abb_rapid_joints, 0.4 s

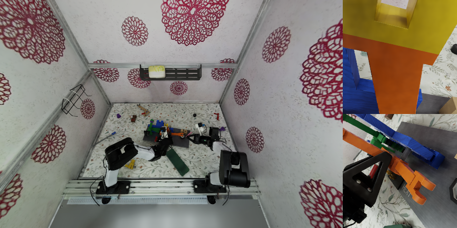R joints -8 82 32 -1 -66 7, 293 -189 126, 37 87 -33, 42 -47 -78, 16. L joints -58 115 53 43 -44 -30, 349 -46 99, 94 -23 -26, -16 -95 25, 17. Camera -118 -61 887, 64 -1 -77, -1 -100 0
T_ROB_R: MoveAbsJ [-7.9,81.8,31.6,-1.1,-65.8,7.0], vmax, fine, tool0;
T_ROB_R: g_MoveTo 15.6;
T_ROB_L: MoveAbsJ [-58.1,115.0,52.7,43.4,-43.9,-29.6], vmax, fine, tool0;
T_ROB_L: g_MoveTo 17.4;

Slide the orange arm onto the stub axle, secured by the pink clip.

T_ROB_R: g_MoveTo 0.0;
T_ROB_L: MoveAbsJ [-56.4,116.3,55.1,42.8,-42.2,-29.2], vmax, fine, tool0;
T_ROB_L: g_MoveTo 0.0;
